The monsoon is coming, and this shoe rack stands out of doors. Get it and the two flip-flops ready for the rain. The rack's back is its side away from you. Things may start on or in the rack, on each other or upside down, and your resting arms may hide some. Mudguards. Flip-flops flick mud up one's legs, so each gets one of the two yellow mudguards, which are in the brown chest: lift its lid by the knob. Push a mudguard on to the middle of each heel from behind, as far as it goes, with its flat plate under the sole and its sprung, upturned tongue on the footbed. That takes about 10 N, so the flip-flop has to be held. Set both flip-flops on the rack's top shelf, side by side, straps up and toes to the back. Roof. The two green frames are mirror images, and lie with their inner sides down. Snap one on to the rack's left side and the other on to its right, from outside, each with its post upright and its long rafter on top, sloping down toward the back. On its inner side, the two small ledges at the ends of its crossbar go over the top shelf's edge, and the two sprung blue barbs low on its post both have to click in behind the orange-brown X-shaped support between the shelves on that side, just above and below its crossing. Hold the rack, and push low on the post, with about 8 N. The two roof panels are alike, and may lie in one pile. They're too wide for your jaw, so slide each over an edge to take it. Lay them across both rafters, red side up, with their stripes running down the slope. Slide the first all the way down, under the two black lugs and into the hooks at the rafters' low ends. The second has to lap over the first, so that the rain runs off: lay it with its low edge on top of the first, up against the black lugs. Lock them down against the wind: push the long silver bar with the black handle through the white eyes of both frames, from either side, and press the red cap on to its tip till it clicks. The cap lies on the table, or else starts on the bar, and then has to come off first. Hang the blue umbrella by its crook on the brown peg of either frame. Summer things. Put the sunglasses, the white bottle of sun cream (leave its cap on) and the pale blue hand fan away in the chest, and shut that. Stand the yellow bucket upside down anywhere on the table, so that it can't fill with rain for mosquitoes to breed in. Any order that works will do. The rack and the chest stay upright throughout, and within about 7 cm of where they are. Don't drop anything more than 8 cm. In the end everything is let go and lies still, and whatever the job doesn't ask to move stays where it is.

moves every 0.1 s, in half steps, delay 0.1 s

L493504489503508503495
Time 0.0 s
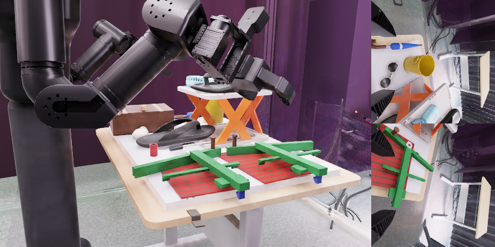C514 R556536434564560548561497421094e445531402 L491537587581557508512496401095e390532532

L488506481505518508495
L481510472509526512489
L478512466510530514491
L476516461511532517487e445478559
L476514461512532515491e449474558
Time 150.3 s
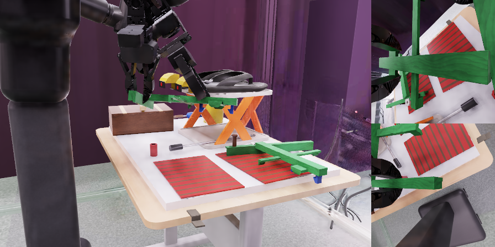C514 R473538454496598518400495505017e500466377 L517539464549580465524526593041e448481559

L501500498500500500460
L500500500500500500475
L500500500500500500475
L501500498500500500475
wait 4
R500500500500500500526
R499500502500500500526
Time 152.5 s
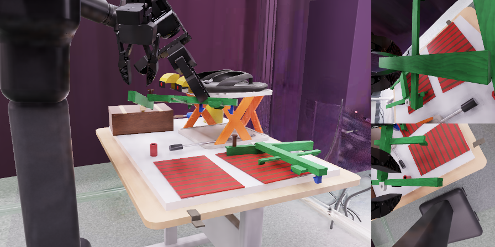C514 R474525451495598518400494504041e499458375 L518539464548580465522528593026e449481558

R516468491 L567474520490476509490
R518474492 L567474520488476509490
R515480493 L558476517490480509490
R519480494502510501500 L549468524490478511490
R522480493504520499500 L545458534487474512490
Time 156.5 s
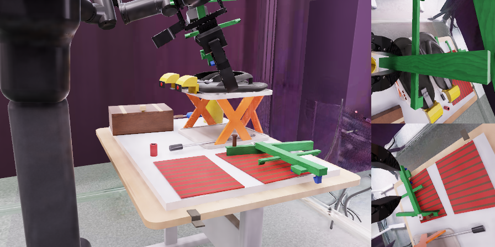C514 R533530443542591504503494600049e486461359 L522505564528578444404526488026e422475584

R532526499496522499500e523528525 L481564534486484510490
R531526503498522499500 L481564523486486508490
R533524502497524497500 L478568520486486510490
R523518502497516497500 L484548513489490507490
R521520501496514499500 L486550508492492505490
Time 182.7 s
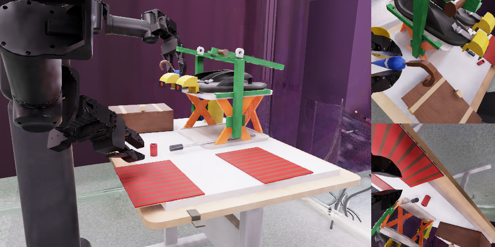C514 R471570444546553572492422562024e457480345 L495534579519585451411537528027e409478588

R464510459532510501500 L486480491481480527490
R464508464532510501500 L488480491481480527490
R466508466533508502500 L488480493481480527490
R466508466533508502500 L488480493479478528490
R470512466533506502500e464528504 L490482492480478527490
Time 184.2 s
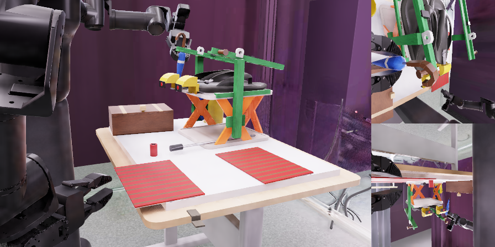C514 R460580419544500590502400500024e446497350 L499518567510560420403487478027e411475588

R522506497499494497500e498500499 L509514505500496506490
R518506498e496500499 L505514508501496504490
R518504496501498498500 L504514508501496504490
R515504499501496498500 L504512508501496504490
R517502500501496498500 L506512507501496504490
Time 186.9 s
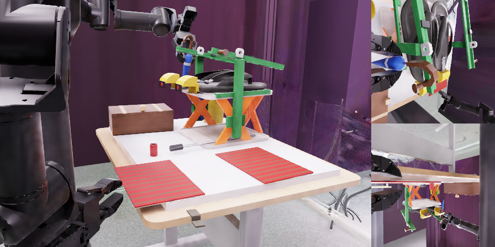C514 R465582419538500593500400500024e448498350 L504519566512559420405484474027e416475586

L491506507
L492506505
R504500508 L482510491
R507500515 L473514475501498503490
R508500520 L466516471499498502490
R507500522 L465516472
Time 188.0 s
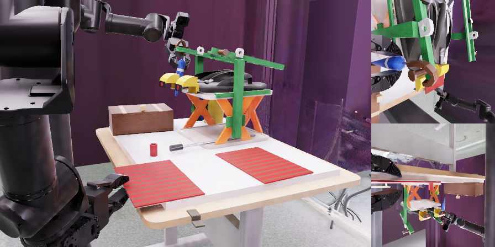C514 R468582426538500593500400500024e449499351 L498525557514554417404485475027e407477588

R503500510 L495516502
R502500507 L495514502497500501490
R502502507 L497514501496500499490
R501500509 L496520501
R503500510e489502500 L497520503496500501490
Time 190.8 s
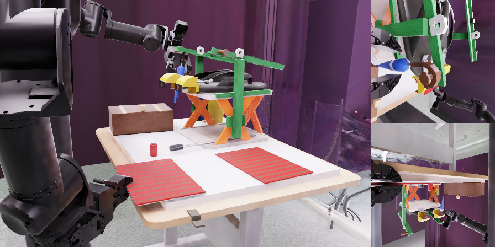C514 R469580429537500593500400500005e448498351 L497530557514549414404484476043e408481587

R501456498 L500482530
R510458508505506498496 L504480525506502496500
R521444512508512496496 L499476525508506495500
R523440513508510496496 L502472529508506495500
R529444519511512493496 L504478518510508495500
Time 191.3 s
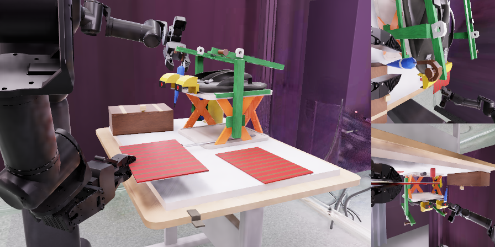C514 R472567431542495591498400496005e450491347 L495526565512553416403487478043e408479588

R538444525514516492496 L507480511513508494500
R541442528514518490496 L505482504515510495500
R525462518511512493496 L504488501510508497500
R525464520510512495496 L504486501508508495519
R536454524511516493496 L504488501513510494519
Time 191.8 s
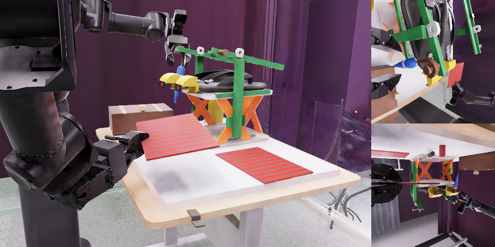C514 R480555436553483583490401487005e450490347 L496523567508561421402492484048e410476588

R543442528516518491496 L504484499515512495515
R527462519511512493496 L504488499510508497506
R527462519511512493496e483514505 L505488498510508495518e508478503
R537452522512516491496e481520506 L503488499515512495517e508474503
R542444526514520490496 L504484501515512495513
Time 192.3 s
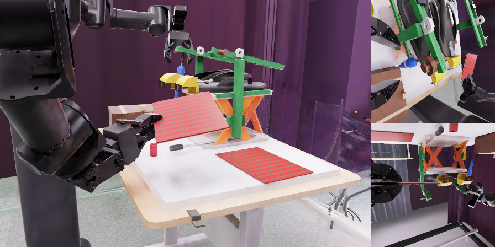C514 R489543443562470573480404478005e448494348 L496520567503570429400497493074e412473588

R527462519511512493496 L504488501510508495506
R527462519511512493496 L504490499510508495500
R539454523512516491496 L504488499512510496500
R543444528514518490496 L504484499515512495500
R530460517511512493496 L503488497510510495500
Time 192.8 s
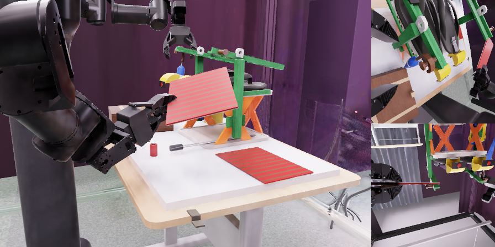C514 R498532448569459560470409472005e445500352 L497518568500578437400501501079e413469588

R527460520510510495496 L503488497508510495500
R535454528508512495496 L503490499512510496500e506474502
R540442532512514491496 L504486499515512495500e506468502
R528458521508510495496 L504486501510508495500
R525460526506506496496 L502488501510508495500
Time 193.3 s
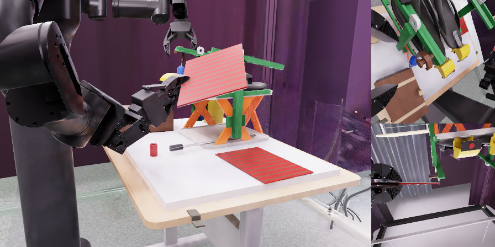C514 R505521455572451549463413467005e445507357 L497516568498583445401504509079e414465589

R530454534503504497496 L500488500513512494500
R532446540505504498496 L501484498513512494500
R522462527 L501488498510508495500
R517466534499496502496 L499488497510510495500
R519462547494490504496e519502507 L498486499513512494500e499474502
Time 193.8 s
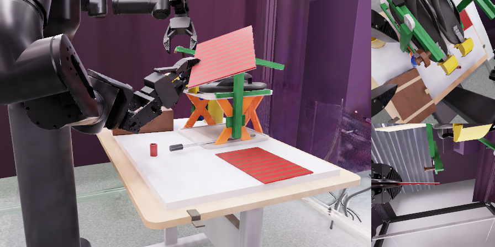C514 R512512464573451548463413467005e447511361 L496514568497589454402506519079e414462589

R519450554492488504496e525500507 L499484497513514494500e499470502
R514468531495494502496 L500486500510508495500
R506474536492486505496 L496486499513512494500
R505478557482476515496 L492480497518518492500
R501472539489484507496 L495484496511514493500
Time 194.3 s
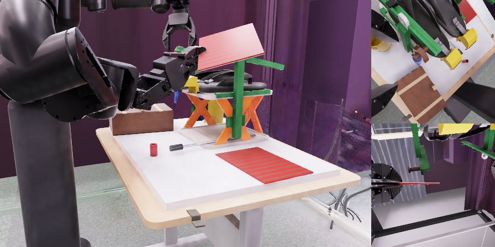C514 R515505477569462562474407472005e454509361 L495510568496594467405508532079e413457589

R493472538489484507496 L493482495509514493500
R489482558482476515496 L487480495516520491500
R493476536491482507496 L492482493511514493500e491474501
R489478536491484507496 L490482492509514493500e489472502
R484482556483478513496 L481480495514520492500
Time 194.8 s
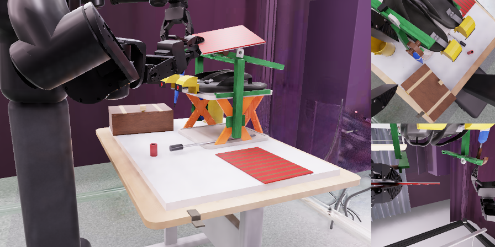C514 R514501487561476576487403480005e462503360 L492507567498597477411509545080e410454590

R485474541490484509496 L486482493509516493500
R482476538491486507496 L484484490508514495500
R472484554484480513496 L478480490510518491500
R475478546490484511496 L481480489507518492500
R473476544492484510496 L481480489507518492500
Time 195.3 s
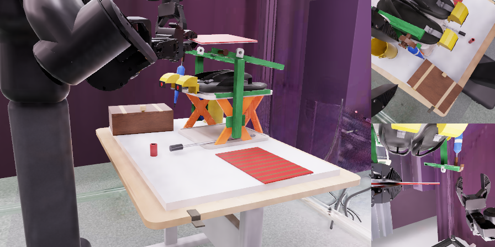C514 R508497500549492587500400491005e468502363 L487503565501599485419510559080e406451591

R465482555486482514496 L475480487509520493500e476480502
R467478550490484511496 L477480487507518492500e478478503
R472480543492484510496 L479482488507516492500
R479492539490486511496 L479484488507516494500
R483488534492490510496e512520536 L481484489507514494500
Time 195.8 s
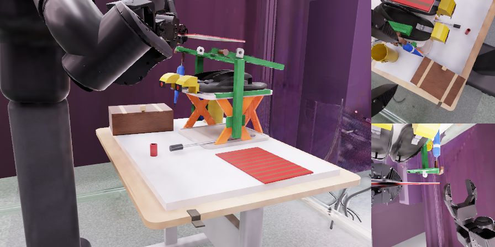C514 R500495512535508593513401504005e474505371 L481499562505600491430509571080e401448592

R488492527495492507496e506518530 L488486493504510495500
R500502517498496506496 L489488494504510495500
R509510510496498505496 L489490494504510495500
R508512507496498505496 L491490495503508497500
R508508507499500504496 L493490495503506497500e492484499
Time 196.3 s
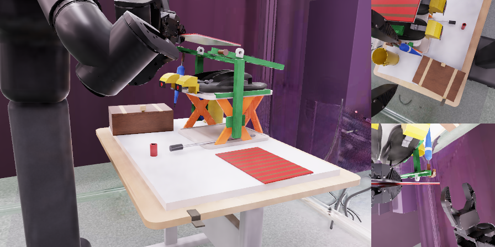C514 R499496516531514594518402509005e476508376 L478497561507600495437509577080e398447592

R506508507499500504496 L495492496501506496500e490482498
R504508506497498503496 L497494497
R506508507497498503496 L499496497
R507506505 L501496498
R504502501
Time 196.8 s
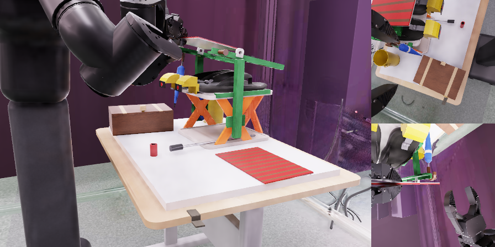C514 R501499518530517594521403511005e477508377 L477497560508600495439509579080e397446592

hold
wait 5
R501512503
R504526506
R508536507
R508532507
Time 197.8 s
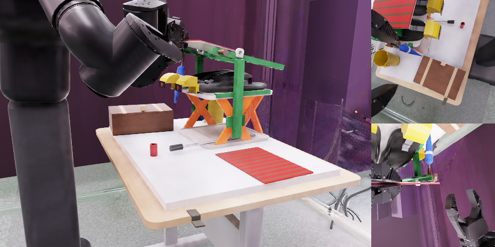C514 R502502519529516594521403510005e476508378 L477496560509600495439509579080e397445592

R516524508
R522518510500500500496
R514508507
R513506505
R514506507
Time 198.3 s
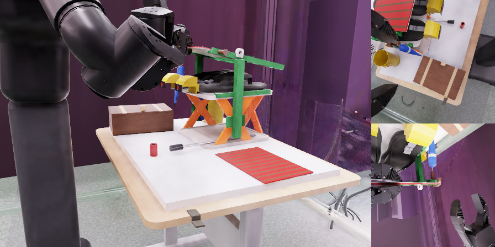C514 R505505521529516594520403510005e477509379 L477496560509600495439509579080e397445592

R519506507
R511504504
R509504503
R509504505501500498496
R511504506
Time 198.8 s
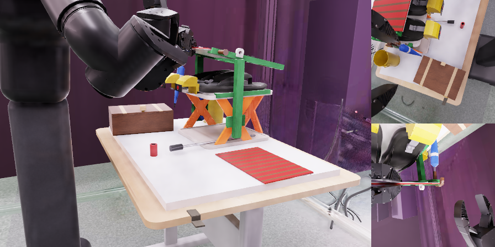C514 R508506522530516594520402510005e478509380 L477496560509600495439509579080e397445592

R511506506
R509504505
R506504502500500500514
R502502501500500500514
R500502500500500500512
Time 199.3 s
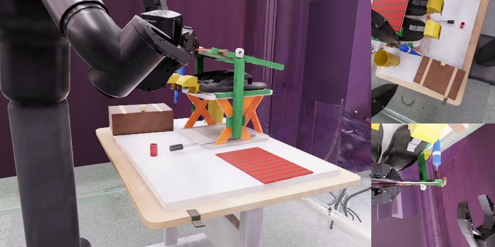C514 R510506523530515594519402509013e478509381 L477496560509600495439509579080e397445592

R500504500499500502505
R500504500
R500504500
R500506500
R498506499
R498506499
R500506500
R501508498
R501508498
R501506498
R501506498
R501508498
R501508498
R501508498
R500508500
R500508500
R498506499
R498506499
R482500479
R465496457
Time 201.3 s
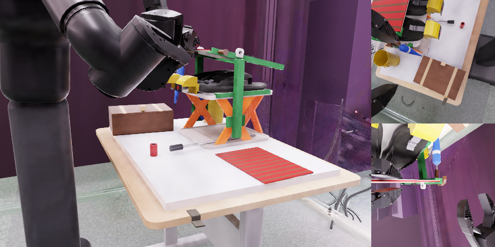C514 R509506522530515594520402509017e478507379 L477496560509600495439509579080e397445592

R476484444494500493511
R493476438489498490511
R503478450491500490509
R514476456487500489540
R527474450482500485540 Le499486497
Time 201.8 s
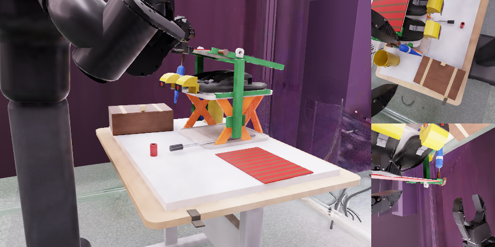C514 R507501508530521593513402518036e477498367 L477496560509600495439509579080e397445592

R539462446482500480538 Le499484497
R522478468489500490520
R526480469490500488509 L509504482503502499500
R535482455482498485500 L520508463505504498500
R546476451481500482500 L520510456505506498500
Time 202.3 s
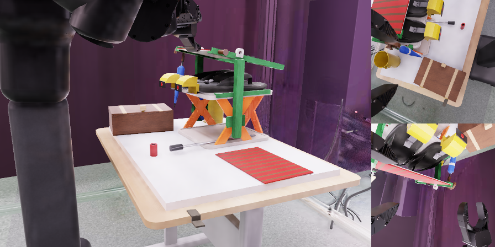C514 R514494497532529590499405531074e479484359 L479497556510599497440509580080e399442591

R545488459480500486500 L524510451505506498500
R545502463479498488500 L531512443508508496500
R549504465479498488500 L532512437508510496500
R534504476486500493500 L519508460505506498500
R534512483485498495500 L521508461505506498500
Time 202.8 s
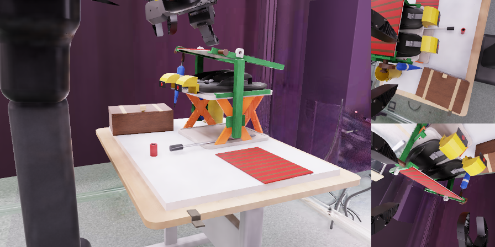C514 R524493489534540585488412546074e479474355 L486499543513599501445506583080e410439588

R541528481478496496500 L530510447506506496500
R552530479479498494500 L532512435508508496500
R535520485487500495500 L519508460505506498500
R535530492485498499500 L519508460505506498500
R541546492479496499500e524530532 L529510449506506496500
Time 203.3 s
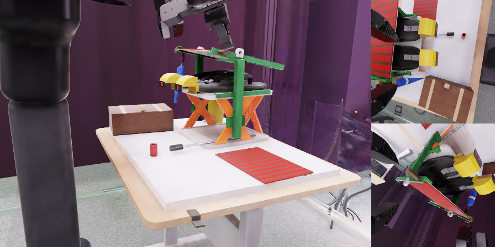C514 R533500485532552579483421559074e483475358 L493501532516599506449503586080e420436583

R551550489477498498500 L534512436508508496500
R534530493485498499500 L521508461505504498500
R534534495485498499500 L517514470503504499500e531514486
R541552494477496498500 L522524468503504497500e537520481
R548560492475496497500 L525530460505506498500
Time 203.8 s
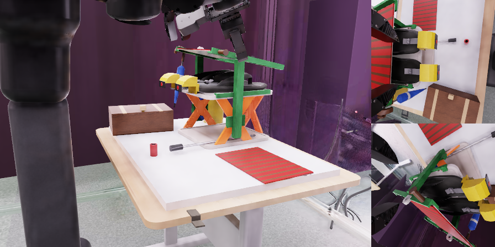C514 R543511483531565569479434572074e488480366 L500504520519598509454501589080e430436577

R532538495485498499500 L516518474
R530540494485498499500 L511522493
R537556492480496497500 L511530506
R541564492478496496500 L508538507
R526542493485498499500 L505526504
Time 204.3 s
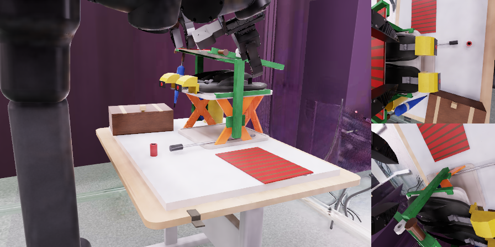C514 R552523482530575559474447581074e494482375 L504511517520597510455500590080e435438574

R526542493486498497500 L516516510
R533558491481496495500 L529510515
R535568492480496497500 L534512519
R524542494488498498500 L521510512
R522544493486498497500 L520508514e510518497
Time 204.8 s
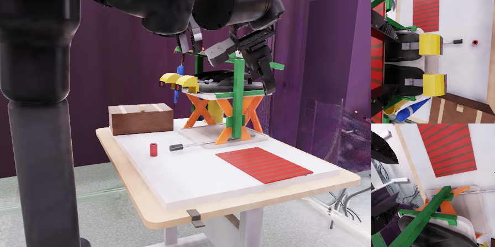C514 R559535480531581550470459586074e498483383 L509513520520597510455500589080e438440573

R531558492483496494500 L528510517e512520496
R531568492481494495500 L534510517
R521544490486496497500 L522506510
R522544493489498496500 L521506512
R529558489484496492500 L529510515
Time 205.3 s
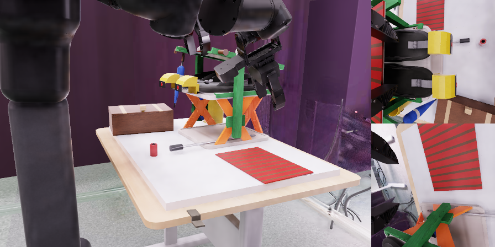C514 R567547478534585540465472589074e501484391 L515515523520597510456500590080e441443571

R527572491481494495500 L534512519
R517546494488498498500 L520508514
R521544490487498495500 L519508513
R530558488484496492500 L525510513
R525564490482494496500 L526510516
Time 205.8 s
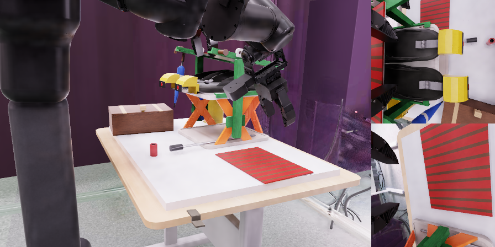C514 R573561477538588530459487590074e502485399 L522516526520597510456500590080e444444568

R519546490486496497500 L519508513
R516534491489498496500 L519508513
R515532493491498497500 L521508512
R513530494491498497500 L520508514
R508518495494500498500 L512506509
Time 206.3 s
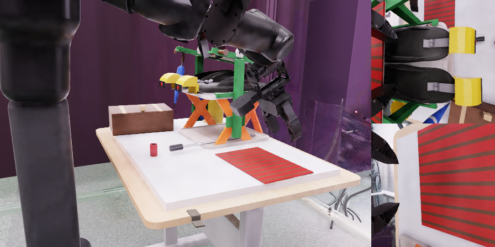C514 R577571475540589523456497590074e503486407 L528518529520597510456500590080e446445566

R506514496496500499500 L510506508
R508514495 L512508509e508516495
R506514496496500499500 L514508509e508516495
R504510495 L509506505
R503506499 L509502505
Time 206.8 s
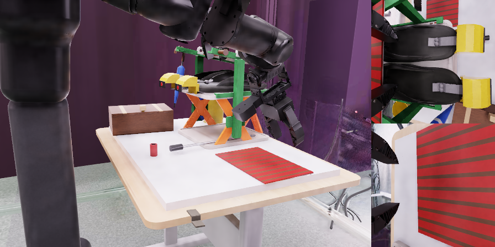C514 R578573475540589521456499590074e503486410 L530519531520597510455500590080e448447564

R503504499 L511504506
L511504506
L509504505
L505504504
L502504505
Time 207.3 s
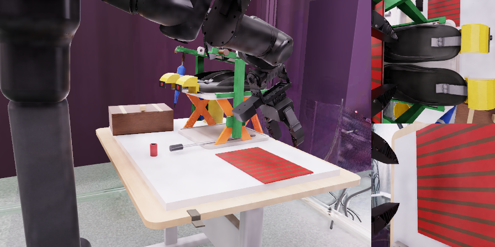C514 R579574475540589521456499590074e503486411 L532519531520597510456500590080e449448562

L501502504
L501502504
L501502503
L501502504
L501502504
L501502504
L501502504
L501502504
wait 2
R500514500 L492494499
R500528500 L481488493
R496536499 L476468485
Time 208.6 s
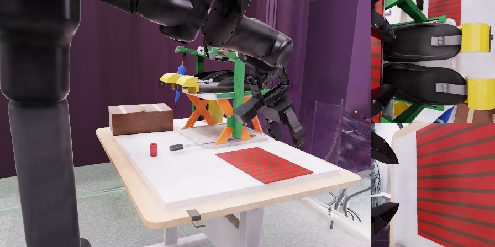C514 R579576475541589521456499590074e503487412 L531519532520597511454499589080e448447564

R497536497 L477454481
R497538497 L482444498498508495500
R497540497 L482446515495514492500
R497530497 L488456532493516489500
R499518497 L494468538494518487500
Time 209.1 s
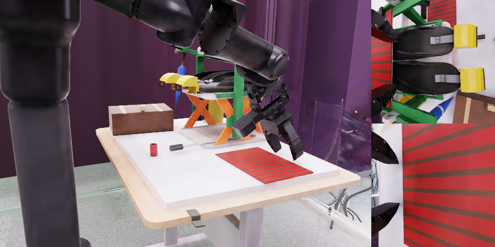C514 R579585475541589520456500590074e502489416 L526508535525597507462504592080e442443570

R499508497 L497476544492518486514
R494504498 L498478542491518488514e471512528
R491504497 L498478546491518488511e474514525
R488504493 L499480544492518486505
R484504492 L498478552492516486500
